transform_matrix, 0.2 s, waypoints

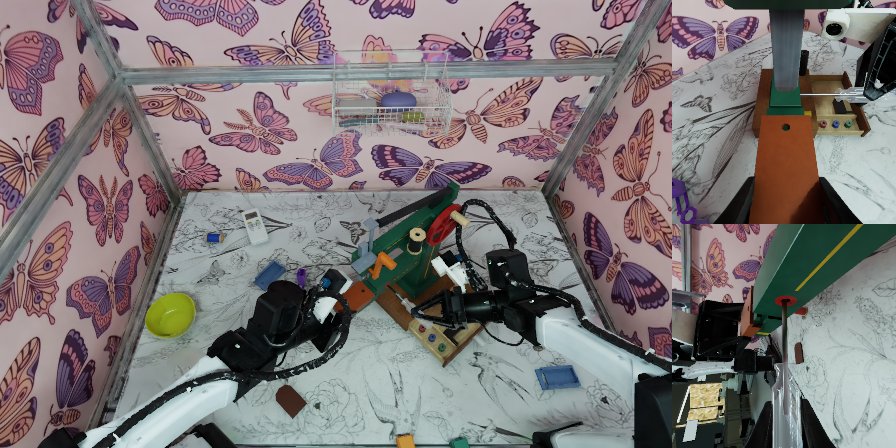R 244 -81 177, 6 95 -31, 26 -32 -91, 18. L 251 66 192, 57 -69 -45, -77 -64 0, 44. Camera -108 70 880, 64 1 -77, 0 -100 -2
right matrix: 0.963 0.261 0.062 0.244 0.025 -0.318 0.948 -0.081 0.267 -0.912 -0.313 0.177; gripper: 0.018
left matrix: 0.285 -0.771 0.569 0.251 -0.350 -0.637 -0.687 0.066 0.892 -0.003 -0.452 0.192; gripper: 0.044

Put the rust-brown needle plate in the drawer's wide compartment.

right matrix: 0.960 0.272 0.068 0.248 0.024 -0.323 0.946 -0.080 0.279 -0.907 -0.316 0.178; gripper: 0.004
left matrix: 0.288 -0.770 0.570 0.246 -0.357 -0.638 -0.682 0.074 0.889 -0.007 -0.458 0.190; gripper: 0.032
